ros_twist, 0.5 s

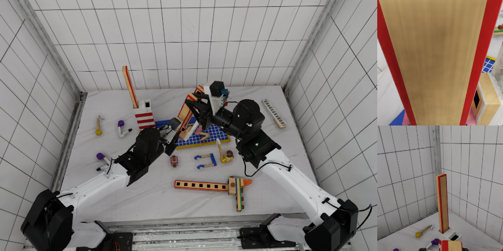R 341 -28 410, 62 78 4, 78 -62 -5, 29. L 355 32 215, 78 -52 -36, -62 -74 -26, 31. Camera -99 -2 933, 55 -2 -83, -4 -100 0

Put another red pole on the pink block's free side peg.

right_twist: {linear: {x: -0.077, y: -0.115, z: 0.006}, angular: {x: -0.11, y: -0.04, z: -0.01}}
right_gripper: {position: 0.030}
left_twist: {linear: {x: 0.000, y: -0.001, z: -0.001}, angular: {x: 0.01, y: 0.00, z: 0.01}}
left_gripper: {position: 0.000}
